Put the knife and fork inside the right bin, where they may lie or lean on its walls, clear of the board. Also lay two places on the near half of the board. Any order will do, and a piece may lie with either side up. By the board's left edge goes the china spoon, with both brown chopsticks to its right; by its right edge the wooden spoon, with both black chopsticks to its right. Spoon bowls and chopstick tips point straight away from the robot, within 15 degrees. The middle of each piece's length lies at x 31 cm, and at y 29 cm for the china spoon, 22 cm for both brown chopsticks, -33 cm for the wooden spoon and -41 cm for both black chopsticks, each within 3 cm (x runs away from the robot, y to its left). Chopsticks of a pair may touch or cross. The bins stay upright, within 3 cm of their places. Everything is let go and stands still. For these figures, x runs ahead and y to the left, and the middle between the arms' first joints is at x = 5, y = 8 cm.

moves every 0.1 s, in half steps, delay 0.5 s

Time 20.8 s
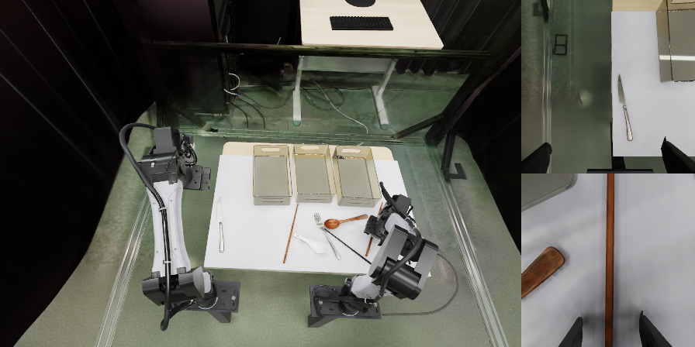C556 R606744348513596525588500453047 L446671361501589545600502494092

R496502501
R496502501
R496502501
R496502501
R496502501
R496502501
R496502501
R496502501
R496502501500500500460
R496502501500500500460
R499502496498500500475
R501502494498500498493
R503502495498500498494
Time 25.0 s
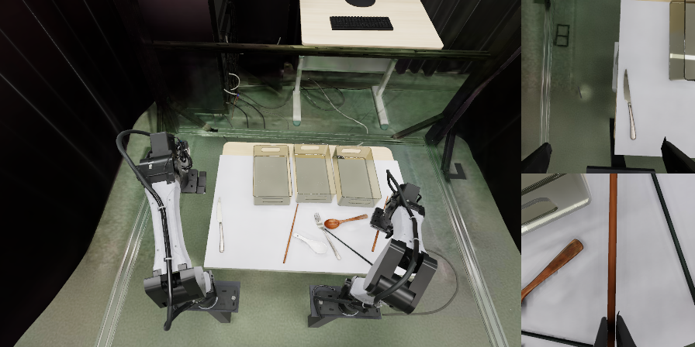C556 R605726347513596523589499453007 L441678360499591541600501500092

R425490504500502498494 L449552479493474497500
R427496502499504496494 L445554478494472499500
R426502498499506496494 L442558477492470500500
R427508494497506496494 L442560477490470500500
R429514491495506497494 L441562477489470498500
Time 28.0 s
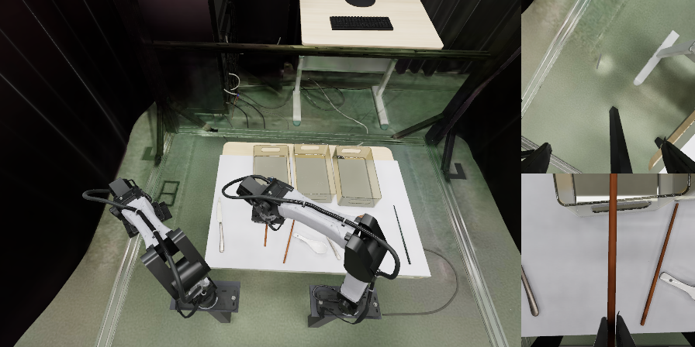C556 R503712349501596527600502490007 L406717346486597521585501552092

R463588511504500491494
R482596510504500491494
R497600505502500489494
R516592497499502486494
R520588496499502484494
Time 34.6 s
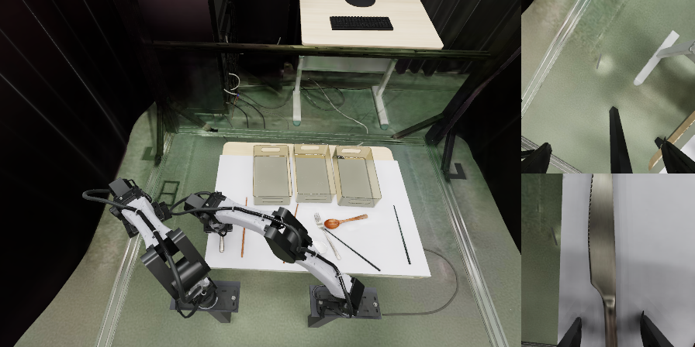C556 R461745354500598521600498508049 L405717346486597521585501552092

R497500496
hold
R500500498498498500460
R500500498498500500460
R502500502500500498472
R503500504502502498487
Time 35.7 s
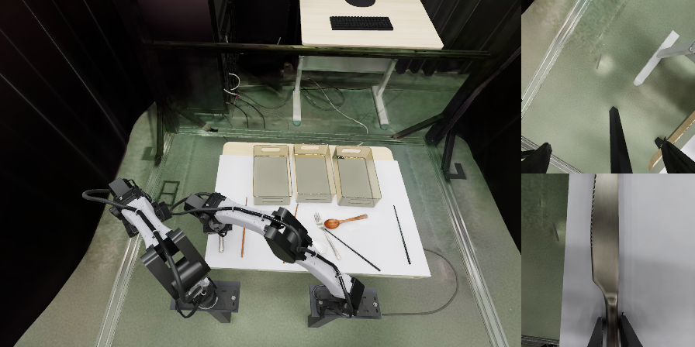C556 R460745353498598519599500510014 L405717346486597521585501552092

R501412504502502500490
R488422511505502505490
R484456513506502509490
R495486507
R499492504
R499488504
R497486505
R497486505
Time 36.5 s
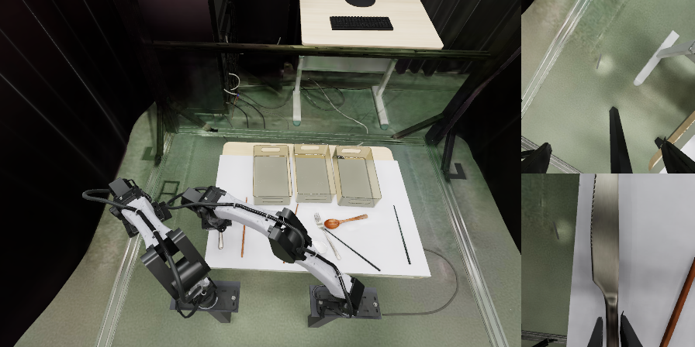C556 R461735353500598518599499510014 L405717346486597521585501552092

R497486505
R497486505
R497486505
R499488504
R501490504
R500492502
R500494500
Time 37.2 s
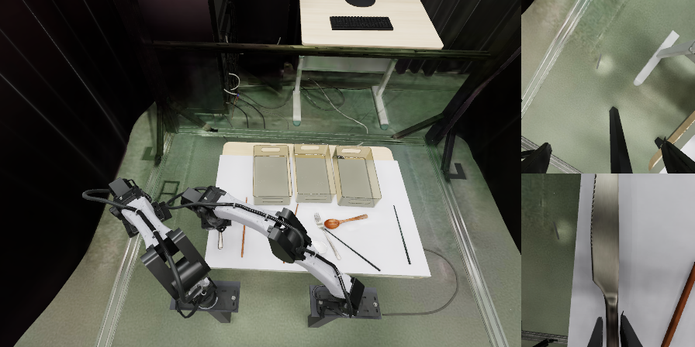C556 R460735353500598518599498510014 L405717346486597521585501552092

R511476506
R522458510502498500490
R535438512
R543416520505496505490
R556414528505494505490 L522504500496508501460
R572430527502492502490 L545506499494516501460
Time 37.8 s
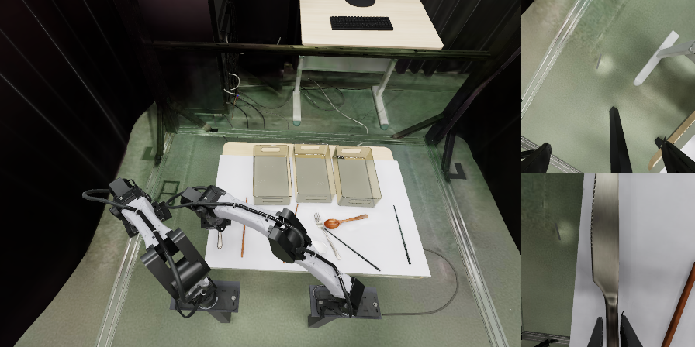C556 R460735353499598519599499510014 L405717346486597521585501552092

R582460525500492498490 L569510497492526502480
R588480524497490496490 L589514489488534500500
R584490524498488498490 L598518481486540501500
R582490523498488500490 L598520481484544501500
R579492519498486500490 L596520479484546501500
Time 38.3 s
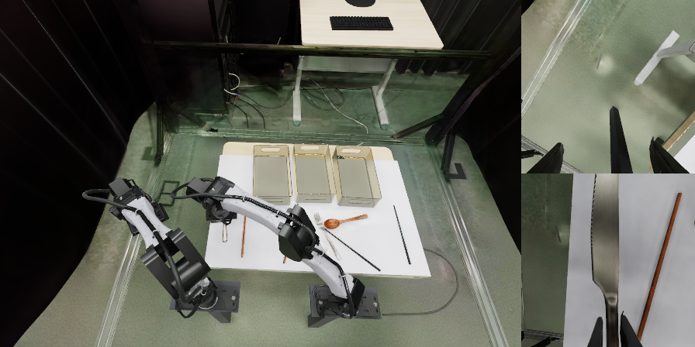C556 R467723356498598520600500509014 L406717347486597521586501551062

R579494517498486502490 L594522480484548501500
R579498517496486503490 L590522479484550501500
R579500517496486503490 L587522477484550501500
R577500518496484503490 L583522478484550501500
R576502516496484503490 L581520476484552501500
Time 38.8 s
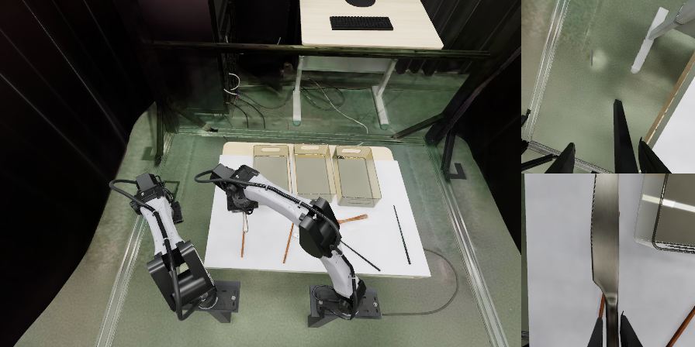C556 R487719363500598520599497510014 L424717348490598518596505526052

R576500514496484503490 L579520475485552499500
R576502514496484503490 L577522475485552499500
R574502514496484503490 L574522473485552499500
R574502516496482503490 L574524473483552497500
R572504517498482502490 L572526474483552497500
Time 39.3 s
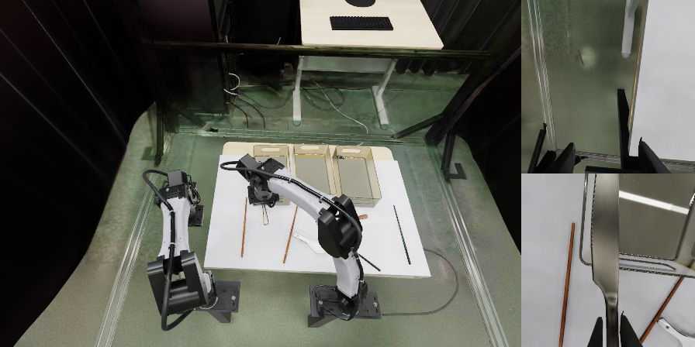C556 R502719368500598520599498512014 L440719348494599514600506495052

R572504517499482504490 L572526474483552495500
R572504515497482505490 L575522475485554495500
R572502515497482505490 L575520477486554492500
R570504515499482504490 L575516479488554492500
R570504513499482504490 L576512483490554492500
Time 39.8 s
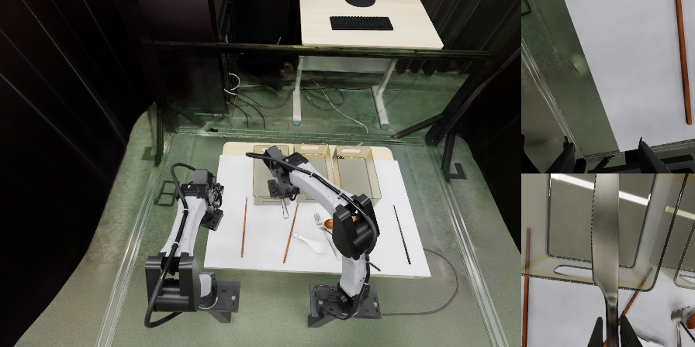C556 R519718374500598520599497515014 L455720347498599510592506462052

R570504513499482504490 L577510487492554489500
R568504515499482506490 L578508491494554489500
R568504515499482506490 L578508493496556489500
R567504518499482506490 L580508493495556487500
R565504520499482506490 L580508491495556487500
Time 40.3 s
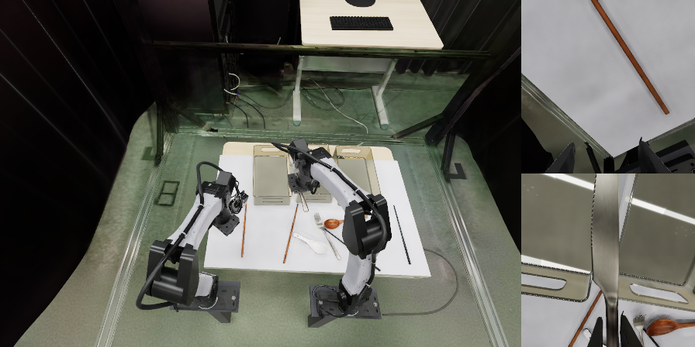C556 R539718380500598519598496519014 L470724344502600502571500430052

R564504524499482506490 L581508488495556487500
R565504530499482506490 L583506488495556485500
R565512528497482507490 L583506488495556485500
R564520526495482505490 L583506488497556484500
R564520526495482505490 L585508488497558484500
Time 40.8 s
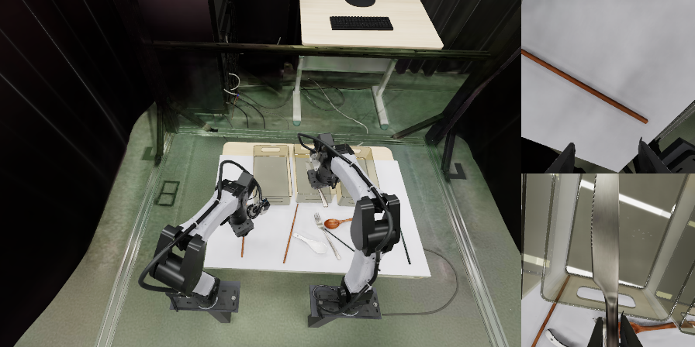C556 R554718384499598519598497521014 L483726344506600498547495412052

R563516529497482507490 L587506485497558484500
R565516528497484507490 L591506484497558484500
R565518528497484507490 L593506484499556482500
R565522530497484507490 L595506484499556482500
R563530531498484509490 L594506482497554482500
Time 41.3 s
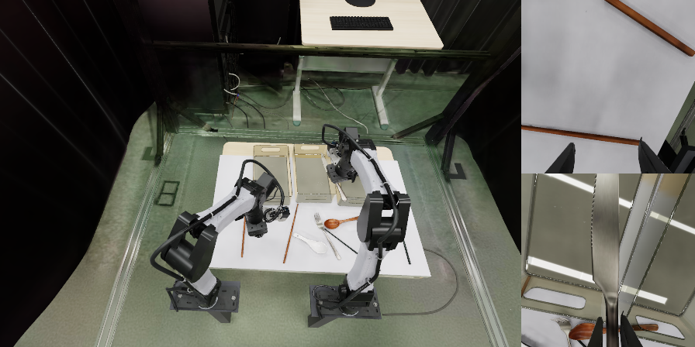C556 R571717390499598520597496525014 L498727344511599494514492401052

R563536531498484509490 L596506481497552484500
R554550524498486509490 L594510482499550484500
R543560522498486509490 L594516480499548484500
R524574518498486509490 L577528479497538486500
R512578518500488508490 L559536478496530489500
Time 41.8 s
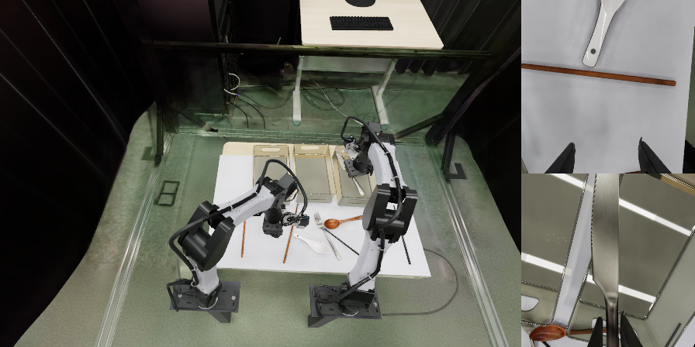C556 R588717395499598519596496528014 L515729344517598490479494402052

R500568508500490508490 L537530479495520493500
R491570496494492509490 L523530481493514495500
R488574490492492512490 L517530482495510495500
R488574490492494512490 L513534481493508497500
R488572488492494512490 L506536476492506500500
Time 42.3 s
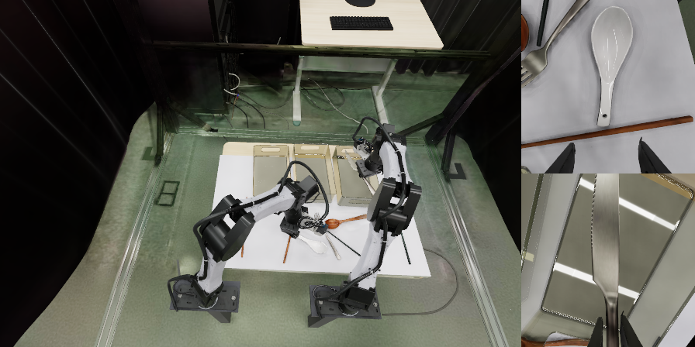C556 R600724401498598520595495531014 L533733344522597487452499412052

R488566488492494510490 L499538472490506502500
R489554488494494509490 L496532468490506502500
R489552488494494509490 L494532467489506504500
R489554488494494509490 L494536467491506504500
R490554490494496509490 L494538467491506504500
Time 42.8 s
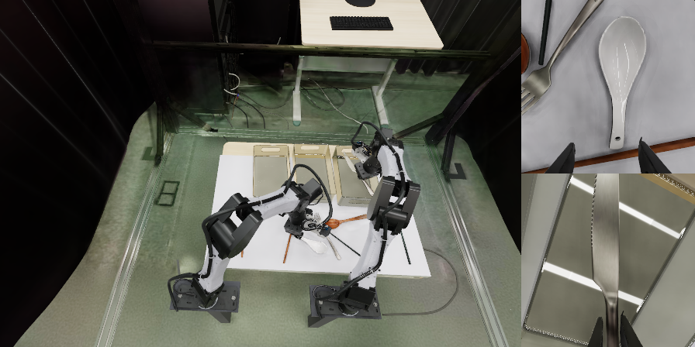C556 R601730401498598521594495533014 L537737345525596488450502414052

R488556488494496509490 L492540467489506504500
R489552488492496510490 L490534467489506504500
R487548486492496510490 L490528469491506504500
R487544486492496510490 L490522469490506502500
R489540486494496509490 L492520471490506502500
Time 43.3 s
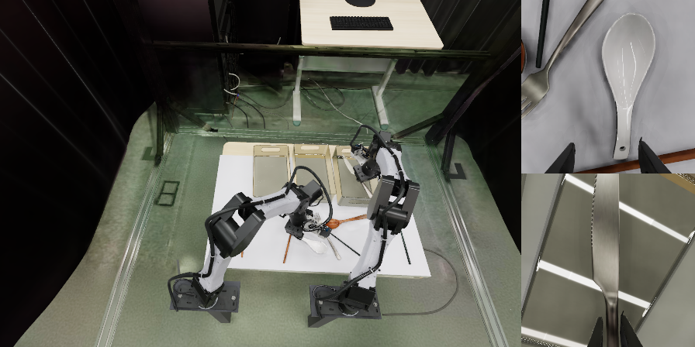C556 R601734401498598521594495533014 L538740345525596488449503414052

R489540488494496509490 L490520469490506502500
R489540488494496509490 L492520469490506502500
R490532490496496509490 L495516474492504502500
R493520493497496507490 L499508484
R496508499 L500504492
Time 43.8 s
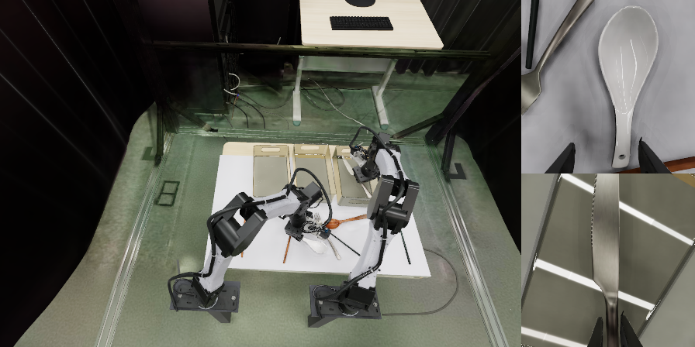C556 R601736401498598520594495533014 L538742345525596488449502414052

L499502496
hold
hold
hold
hold
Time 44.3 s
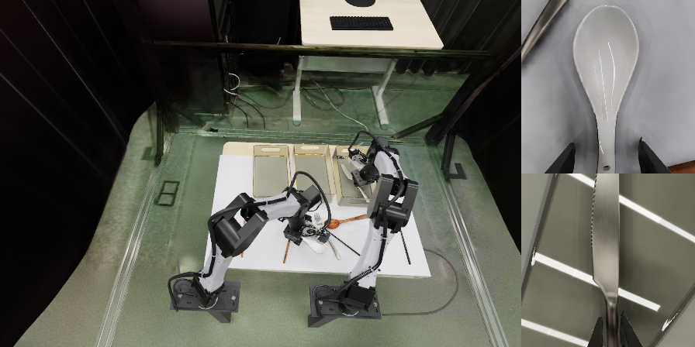C556 R599741400494598517594500535014 L537744341524596483447498415052

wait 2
R502498502500500500514 L500500500500500500460
R502498502500500500512 L500502502500500502460
R500498502500500500509 L500500502500500500470
L500500502500500500484
L500500502500500500485
L500500502500500500485
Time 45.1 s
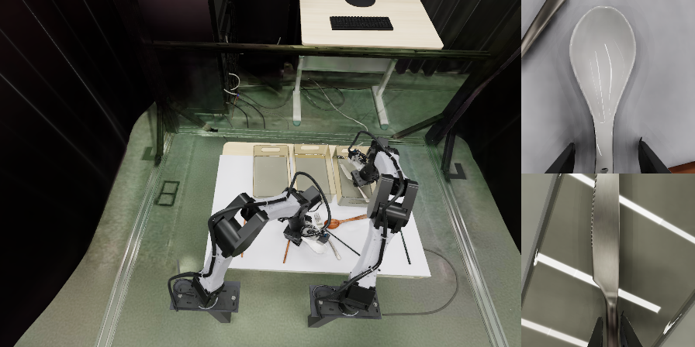C556 R599741400493598517594500535014 L537744341523596483447498415041

R502466508507502497500 L505472507505498495490
R505434513515502495500 L510444510512498488490
R504416511515502495500 L505428507505498495490
R504398509515502495500 L498414500500500502490
R507396497513508495500 L507426507
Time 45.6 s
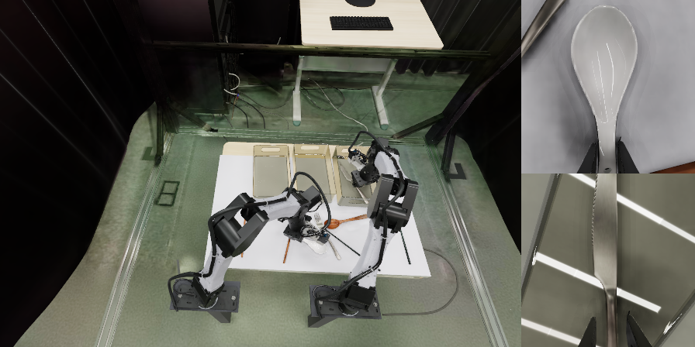C556 R599741400493598517594501535024 L537744341524596483447498415016

R513406481511512496500 L518442517508500490490
R516426466507518497500 L515456513508500490490
R518446458504522497500 L510460510509500492490
R513462451500522498500 L512460512508500490490
R507474462500516498500 L512460512508500490490
R506476466500514498500 L510462510507500493490
R506474468502512498500 L508472509505500495490
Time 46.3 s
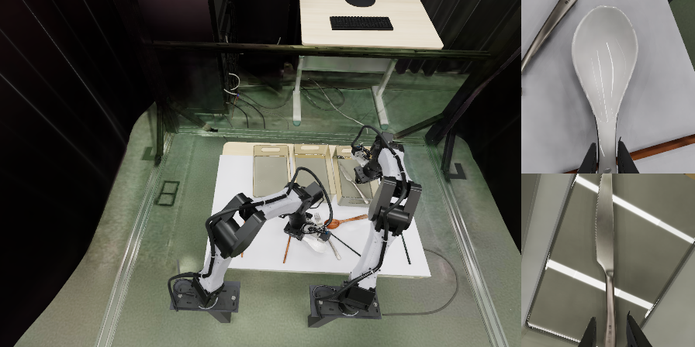C556 R600731398494598520594499534024 L536738340520596480447493415016

R508472468501512496500 L503488506
R508470470503512495500
R509470472503512495500 L498502498
R509472472503512495500 L496502499
R510474476503512495500 L498502500
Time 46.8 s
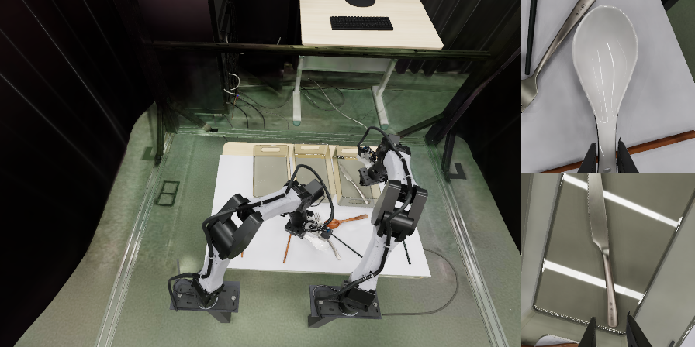C556 R602729393494598519597501526024 L537734341523596482447497415016

R506474480503510495500
R506474487503508495500
R506476489503506495500
R506476489505506495500
R504474489505506493500
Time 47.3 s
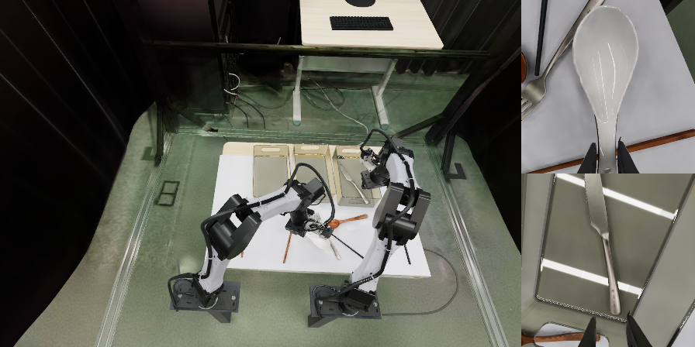C556 R603728389494598518598502522024 L537733342524596483447498415016

R504474489503506493500
R505476495503504495500
R501488496
R499498496
R499502496
hold
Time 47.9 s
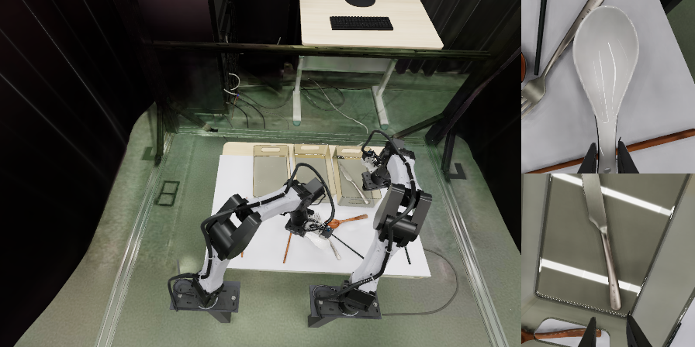C556 R603727387495598518598501520024 L537733342524596483447498415016

hold
L480500502500488500490
L460500504500478500490
L437500500498464500490
L428498508500452500490
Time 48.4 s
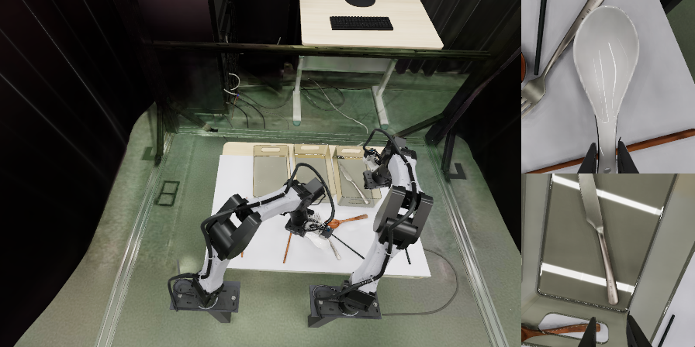C556 R604725387497598520598499518024 L537733342524596483447498415016

L426500506498446502490
L429502504498444502490
L434506505496442503490
L434506505496442503490
R491490487499486496515 L438508506496442503490
R481482477499472494515 L438508504496442503490
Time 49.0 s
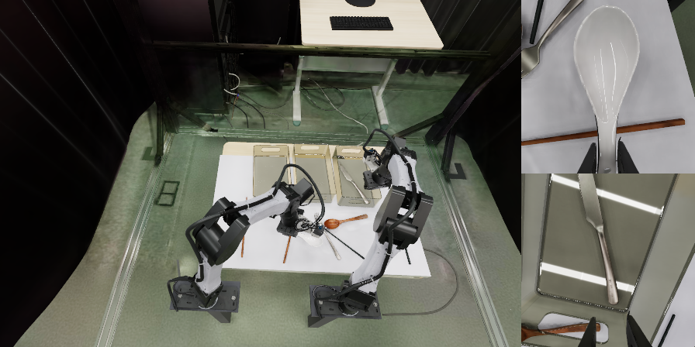C556 R604725387497598520598499518024 L528732342526596488460499408016

R476474472498458490508 L440508506496440501490
R476472472498450488500 L440508506496440501490
R473478475496444489500 L440510506496440503490
R473486475496440489500 L442510505496440503490
R475492476496440489500 L442510505498440502490
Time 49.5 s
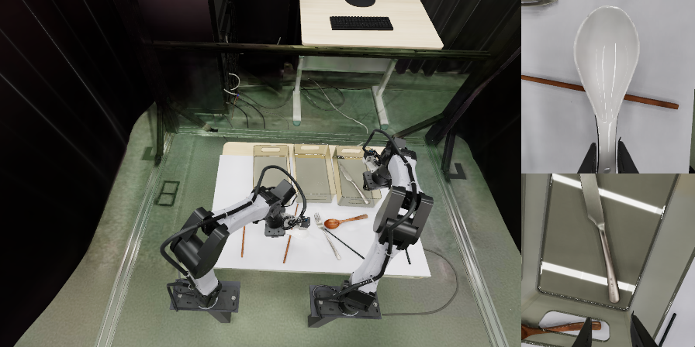C556 R603725385497598519598499520035 L516730342529596497493499400016

R475494474496440489500 L442510505498440502490
R475496476496438491500 L440510506498440502490
R475498476494438491500 L440512506496440503490
R475504476494438491500 L440512506496440503490
R475506476494438491500 L440512506498440502490
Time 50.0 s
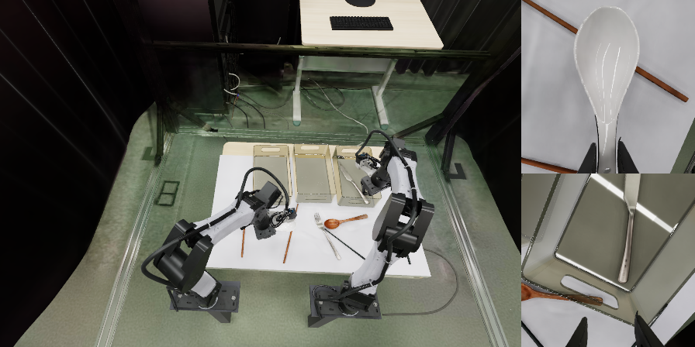C556 R599719378498599516589494546039 L506729343528596507527499404016

R475510474495438493500 L437514502498440502490
R477512476495438493500 L435514502496440503490
R477518478493440493500 L433514503496440503490
R478520480493438493500 L433514501494442503490
R478524480493438495500 L430516497494442503490
